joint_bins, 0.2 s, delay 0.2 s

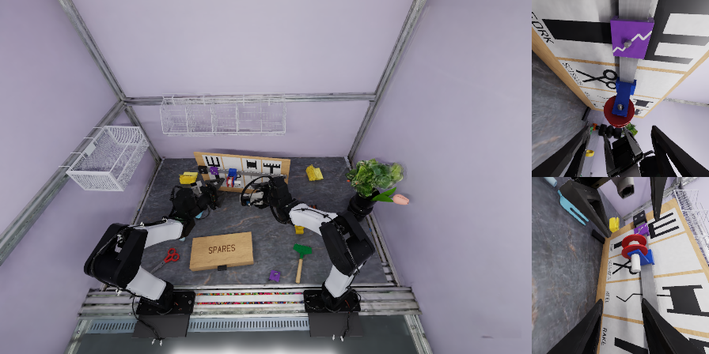R joints 32 98 55 19 -16 -70, 399 -7 162, 62 69 -38, 56 -5 82, 48. L joints -16 90 36 46 21 -91, 405 118 179, 78 -61 -15, 18 -2 98, 76. Camera -120 -66 886, 63 0 -77, -1 -100 -1

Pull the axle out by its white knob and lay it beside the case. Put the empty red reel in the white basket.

129 131 131 128 129 128 129 128 128 128 128 128 128 209
